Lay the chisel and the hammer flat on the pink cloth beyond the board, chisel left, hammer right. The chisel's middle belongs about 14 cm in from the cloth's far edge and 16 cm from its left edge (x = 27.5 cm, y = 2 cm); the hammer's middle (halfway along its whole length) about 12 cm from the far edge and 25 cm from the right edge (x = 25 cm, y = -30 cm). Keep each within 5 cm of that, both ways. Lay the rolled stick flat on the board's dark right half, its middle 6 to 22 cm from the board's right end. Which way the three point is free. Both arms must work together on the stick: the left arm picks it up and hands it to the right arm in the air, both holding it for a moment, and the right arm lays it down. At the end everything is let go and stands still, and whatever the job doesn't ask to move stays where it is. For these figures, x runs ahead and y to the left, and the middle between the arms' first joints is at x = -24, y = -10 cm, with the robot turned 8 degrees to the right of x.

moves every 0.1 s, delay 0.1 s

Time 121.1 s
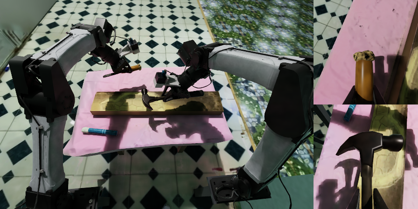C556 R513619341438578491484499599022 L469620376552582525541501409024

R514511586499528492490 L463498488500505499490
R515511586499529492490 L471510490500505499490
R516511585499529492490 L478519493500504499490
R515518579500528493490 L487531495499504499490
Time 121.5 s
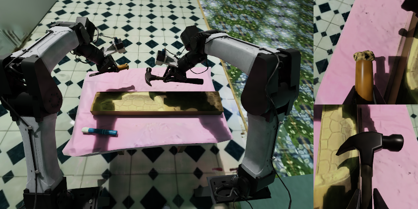C556 R515619367439579507510499600022 L456621374552582524540502408024

R515525573501527494490 L493539498499503498490
R514544551499521493490 L498539499499503498490
R513559537499515493490 L501540500499502498490
R510561524500510494490 L502538501
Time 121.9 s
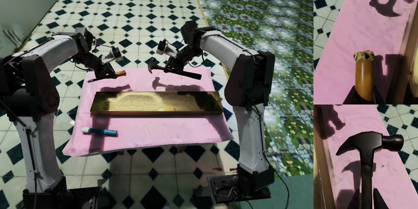C556 R517627382443581515529502596022 L454630374552582524538503407024

R508558519503506495490 L502539500
R507549517505505495490 L502537500498501498490
R506542518506504496490 L502536498497501498490
R506533519507504496490 L502533497496501498490
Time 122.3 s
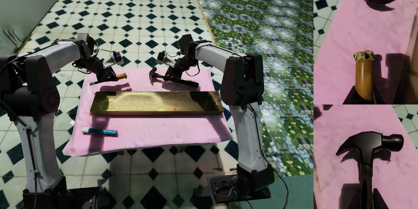C556 R517641382445582513531505595022 L454635374552581526538505407024

R506528518507504496490 L502530496496501498490
R506522516506504496490 L502526496495501498490
R507519514505504495490 L502524495495501498490
R507519514505504495490 L502523494495501498490
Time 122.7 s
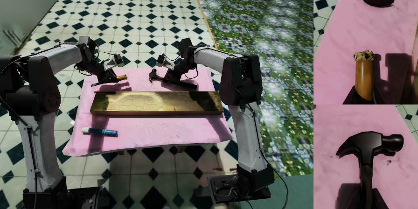C556 R517644383444581516531503595022 L454637375552581526537505407024

R508519512504504495490 L502521494495500498490
R507519511504504495490 L502520494495500498490
R508518511503504495490 L502521493494500498490
R506511507502503495490 L502522492493501499490
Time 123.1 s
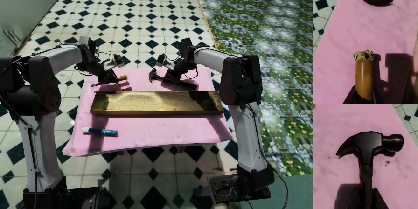C556 R517644384444581516531503595022 L454638375552581526537506407024

R504504504501502496490 L503525491492501500490
R504504504501502496490 L503525491492500500490
R505505504501502496490 L502523492493500500490
R504505504501502496490 L500520493493500500490
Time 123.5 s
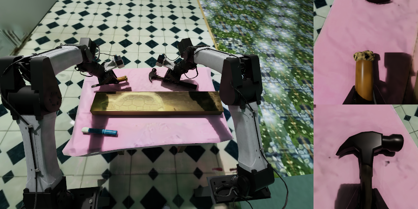C556 R517644384444581516531503595022 L454639375552581525537505407024

R504505505501502496490 L500519493494500500490
R504505505501502496490 L500519494494500500490
R505505505501502496490 L500519494494500500490
R504505506502502496490 L500519494494500500490
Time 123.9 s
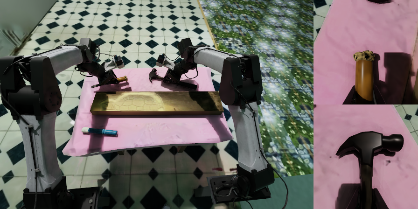C556 R517644383444581515531504595022 L454639375552581525537504407024

R504505506502502496490 L501519494494500500490
R504505507502502496490 L501519494494500500490
R504505507502502496490 L500519494494500500490
R504505507502501496490 L500519494494500500490
R504505507503501497490 L500519494494500500490
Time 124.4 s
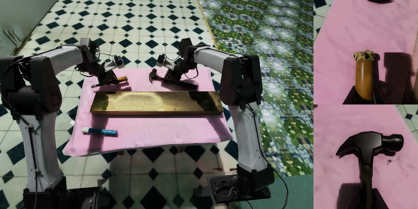C556 R517643383444582514531504595022 L454639375552581525537504407024

R503505508503502497490 L500519494494500500490
R503506509504502497490 L500519494494500500490
R503506509504502497490 L500516495495500500490
R503506509504501497490 L501509497497500500490
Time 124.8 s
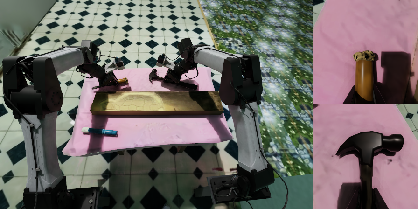C556 R517643383444582514531505595022 L454643374553582522537501407024

R503505509504502497490 L500503499
R503505509504502497490 L500503499
R503506509504502497490 L500503499
R503506509504501497490 L499503499
R503506509504501497490 L499503499
R503506509504502497490 L500503499
R503505509504502497490 L500503499
R503506509504502497490 L500503499
R503506509504501497490 L499503499
R503506509504501497533 L499503499499500500525
R503506509504502497533 L500503499499500500525
R504506509504502497527 L500503499499500500522
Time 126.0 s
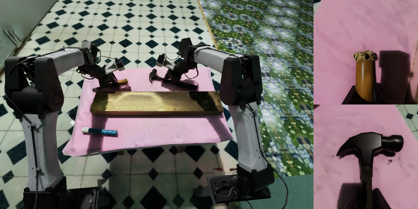C556 R516642383443581515530504595052 L454643374553582522537501407047

R506509507502502495500 L500503499
R507510505502502494500 L500503499
R508511505502503494500 L500503499
R509514503501503493500 L500503499
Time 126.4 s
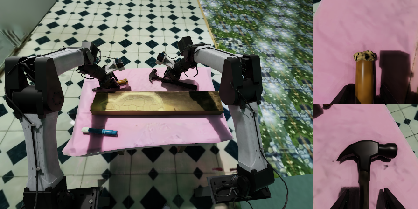C556 R516641384441579516530503595053 L454643374553582522537501407048

R509506503500503493500 L500491499
R509498502500503493500 L500478499
R510484502500503493500 L500457499
R510473501500503493500 L500440497
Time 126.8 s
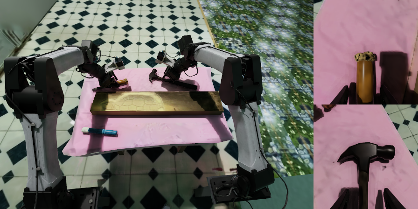C556 R515637385441579517530502595053 L454637375553582522537500407048

R510464497498501495500 L496436483
R510460493496499497500 L492438468
R511463480492496500500 L486453446
R513470468489494502500 L481464435499501501500
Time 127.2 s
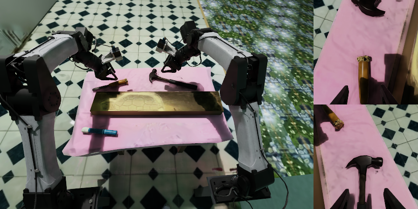C556 R514619386437575517527501596053 L453624369553582520537499407048

R514484451485492504500 L476478429500506506500
R512487441485491505500 L476485434502512511500
R509489436487491506500 L475492430502518516506
R506491438489490507500 L472496422500521520506
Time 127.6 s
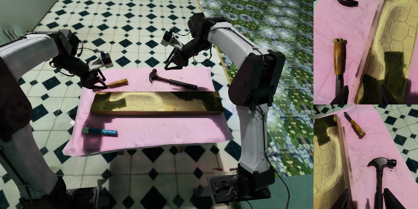C556 R516608370428569502518516597053 L447620348549586515530499405050

R505496445491491506505 L469498417499522521500
R506500451491492506505 L467497418499522521500
R506506455491493504505 L469500425499521520500
R505508458491493503500 L471503430499520519500
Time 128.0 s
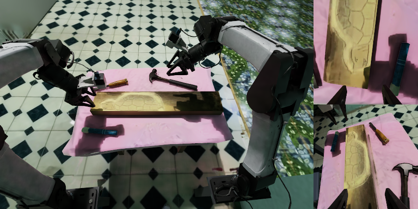C556 R516601354420559491506523597059 L439619325535594505510502401053

R501514463492494502500 L476513442498517517500
R498520467493494501500 L479520452498515516500
R495528477494496499500 L484524469498511512500
R494531487496497497500 L489525483500508509500
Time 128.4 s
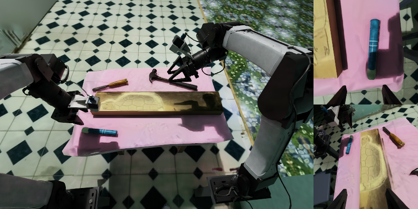C556 R516600344416552483500530595060 L434625309523597498495499400053

R495529493498498495500 L492516494502505506500
R498525496498499494500 L494508497503503505500
R501523497498500493500 L495503497502501504500
R503522497497500493500 L496502495501501503500
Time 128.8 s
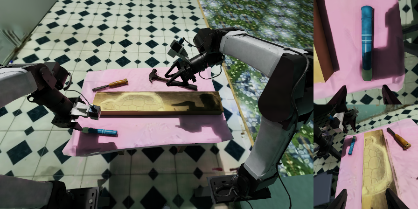C556 R514602343416551482497529596060 L433628310519598499492501400053

R503522497497500493500 L497501493
R503522496496500493500 L498501492
R503522496497500493500 L498501491
R503523496497500492500 L498501491
R504523496496500492500 L498501491
R504523496496500492500 L498501491
R504523496496500492500 L498501491
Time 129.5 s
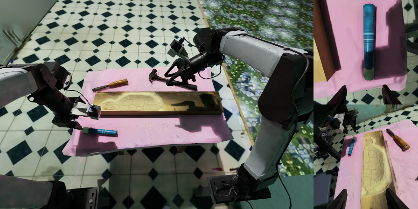C556 R514602343415550483497528596060 L433629310519598499492501400053

R504523497497500492500 L498499493
R503523497497500492500 L499498497
R503523497497500492500 L499498498
R504523497497500492500 L500499498
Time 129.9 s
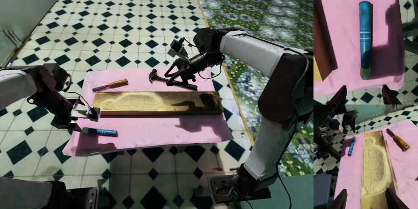C556 R514602343415550483497528596060 L432629308517598499491501400053

R504523496497500492500 L500499498
R504523496496500492500 L500499498
R503523496496500492500 L500499498
R504523496497500492500 L500499498
R504523497497500492500 L500499498
R503523497497500492500 L501500498
R503523497497500492500 L501500498
R504523497497500492500 L501500498
R504523496496500492500 L500500498
R504523496496500492500 L500500498
R504523497497500492500 L501512497499499500500
R503523497497500492500 L502523497498498500500
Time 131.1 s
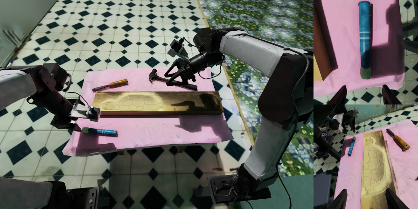C556 R514602343415550483497528596060 L432630307517599498491500400053

R503523497497500492500 L502533498
R504523497497500492500 L501536504
R504523496497500492500 L500535507
R504523496496500492500 L500532508
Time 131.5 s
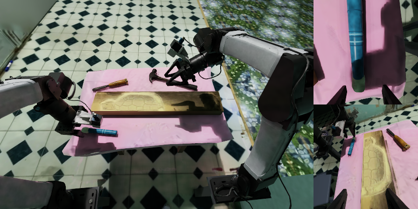C556 R514602343415550483497528596060 L433639305517598496491498400053

R504523496496500492500 L500524509502497500500
R503523496497500492500 L500518509502498500500
R503523497497500492500 L500512507
R504523497497500492500 L500509505
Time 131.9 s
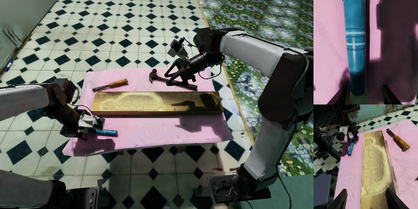C556 R514602343415550483497528596060 L433643307517599498491500400053

R504523496496500492500 L501508503
R504523496496500492500 L501507502
R504523497497500492500 L500507502499498500460
R503523497497500492500 L500507501499498500460
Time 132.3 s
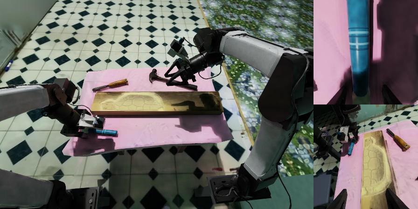C556 R514602343415550483497528596060 L433643307517599499491501400028

R503523497497500492500 L500507500498498500465
R504523497497500492500 L501507500498498500481
R504523496496500492500 L501507500498498500482
R504523496496500492500 L500507500498498500482
